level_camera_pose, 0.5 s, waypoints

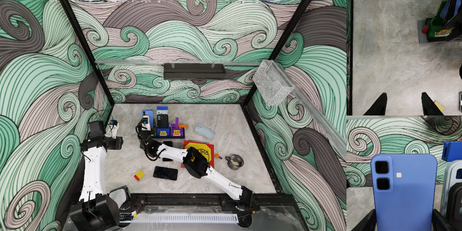R -157 734 562, -1 -2 100, 100 4 1, 71. L -304 702 385, 3 85 52, 100 0 -6, 49. Camera 894, 1 77 64, 100 -1 0
R461683390499498600600504501071 L424676346503585552600500494049

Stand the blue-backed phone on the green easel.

R460692391499501600600501501030 L424676346504585552600499494048
